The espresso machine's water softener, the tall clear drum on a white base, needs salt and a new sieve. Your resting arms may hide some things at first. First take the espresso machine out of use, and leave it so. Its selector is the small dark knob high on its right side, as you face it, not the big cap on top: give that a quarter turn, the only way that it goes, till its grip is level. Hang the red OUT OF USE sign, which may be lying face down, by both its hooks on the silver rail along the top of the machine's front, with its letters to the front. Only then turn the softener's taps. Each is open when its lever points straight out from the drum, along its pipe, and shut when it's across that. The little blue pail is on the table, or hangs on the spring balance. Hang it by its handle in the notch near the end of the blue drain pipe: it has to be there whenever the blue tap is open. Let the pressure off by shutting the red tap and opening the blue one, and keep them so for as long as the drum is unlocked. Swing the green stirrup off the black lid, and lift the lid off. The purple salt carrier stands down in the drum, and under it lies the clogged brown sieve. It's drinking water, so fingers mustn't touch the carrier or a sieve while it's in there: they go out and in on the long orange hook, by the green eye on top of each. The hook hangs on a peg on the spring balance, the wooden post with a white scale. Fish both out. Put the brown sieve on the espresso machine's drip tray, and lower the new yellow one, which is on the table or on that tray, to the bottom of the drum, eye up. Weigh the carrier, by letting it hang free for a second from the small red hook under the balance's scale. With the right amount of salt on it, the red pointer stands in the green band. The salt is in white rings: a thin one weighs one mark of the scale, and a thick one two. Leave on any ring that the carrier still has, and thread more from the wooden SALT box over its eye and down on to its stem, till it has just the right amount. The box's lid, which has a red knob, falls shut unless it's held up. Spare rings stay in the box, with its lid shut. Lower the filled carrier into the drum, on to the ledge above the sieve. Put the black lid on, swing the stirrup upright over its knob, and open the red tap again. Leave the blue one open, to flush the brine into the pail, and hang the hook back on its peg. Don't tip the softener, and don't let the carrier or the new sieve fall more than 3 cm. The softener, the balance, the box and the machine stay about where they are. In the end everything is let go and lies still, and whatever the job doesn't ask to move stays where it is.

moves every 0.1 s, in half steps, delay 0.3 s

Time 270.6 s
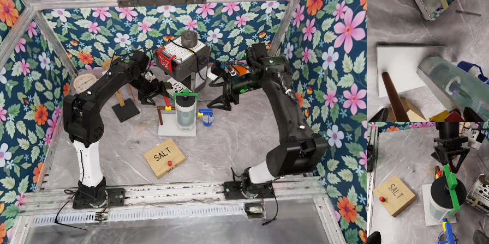C558 R516641370420558511514500599089 L468679394552585505584447512074

L453496478504500508500
L457496476502500508500
L463498476502500508500
L465498476500502508500
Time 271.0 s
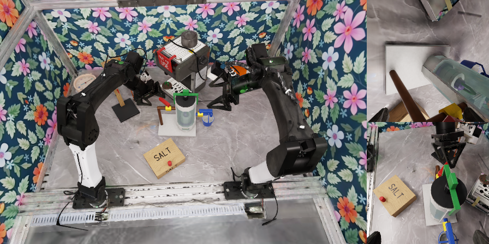C558 R516641370420559511514501599089 L464679393553584508584447511074

L467500474499502510500
L467500472499502510500
L471504470497500512500
L475506473495500514500
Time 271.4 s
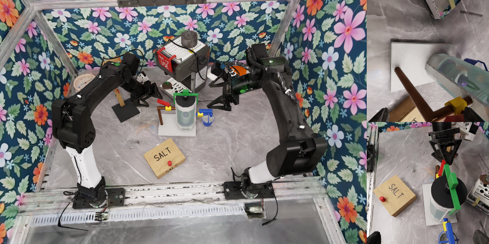C558 R516641370420559511514501599089 L461679391553584509584446511074

L479506477495500514500
L479506477495500512500
L479506479495500512500
L477506479495500512500
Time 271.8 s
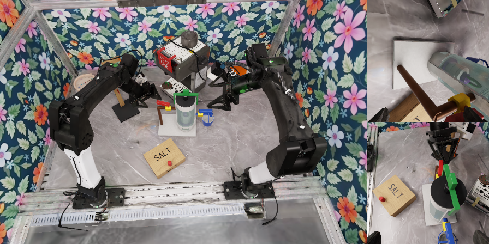C558 R516641370420558511514500599089 L460678390552585510584447511074

L479506479495500512500
L479506479495500512500
L481506481495500512500
L485506483496500508500
L491506487496502506500
L496506492
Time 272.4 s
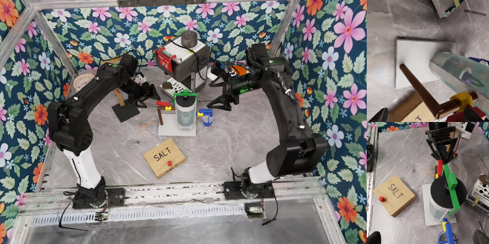C558 R516641370420558511514500599089 L459678389550586510585449511074

L502504496
L502504496
L498478502
L496454508494502500500
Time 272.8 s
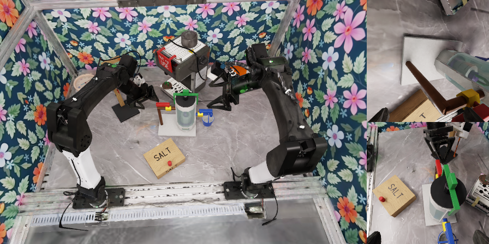C558 R516641370420558511514500599089 L457679388547588510587452512074

L499418486496500500507
L502398468500498496507
L502416462504498494511
L504430468508498492508
L509444478511498491500
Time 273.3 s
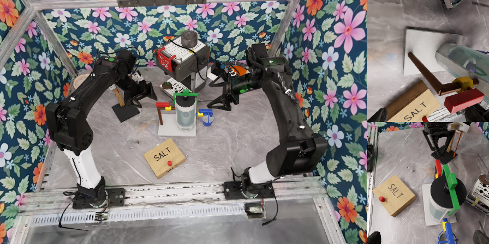C558 R516641370420559511514500599089 L455672385544590505589455512078

L515458491513498491500
L518468499511498491500
L518476509511496491500
L518472507511496489500
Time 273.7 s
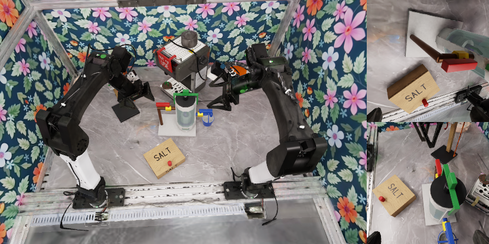C558 R516641370420559511514500599089 L453664377543590503589457513087

L516466503513496489500
L518466505513496489500
L519468511513496489500
L519476517513496489500
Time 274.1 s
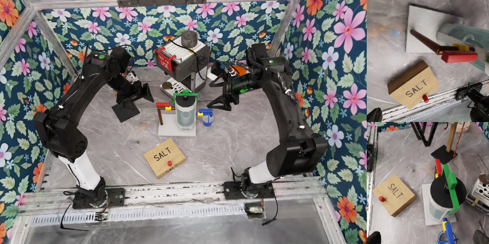C558 R516641370420559511514500599089 L453663375543590502590457513087

L519480521513496489500
L519480523513496489500
L521478523513496489500
L521478523513496489500
